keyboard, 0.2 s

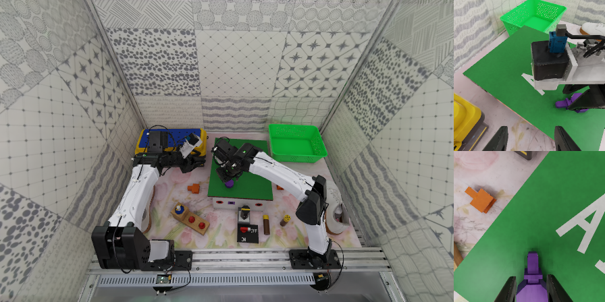R 7 692 431, -22 92 31, 81 0 59, 30. L -100 607 458, 75 50 44, 50 0 -87, 45. Camera 886, 2 77 63, 100 -2 0

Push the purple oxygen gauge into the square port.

R> a2 f6 w3 x1
